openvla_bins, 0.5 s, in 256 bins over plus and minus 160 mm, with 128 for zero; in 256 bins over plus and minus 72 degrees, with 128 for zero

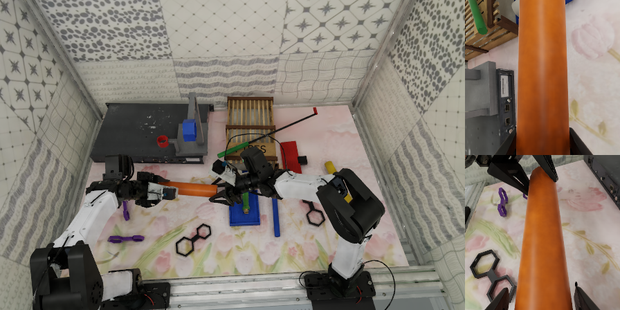R -60 121 911, -88 29 37, 7 -69 72, 59. L -219 106 911, 56 4 83, -8 100 1, 42. Camera 928, -2 -57 -82

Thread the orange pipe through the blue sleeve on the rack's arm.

129 128 128 128 128 128 162 128 128 128 128 128 128 0
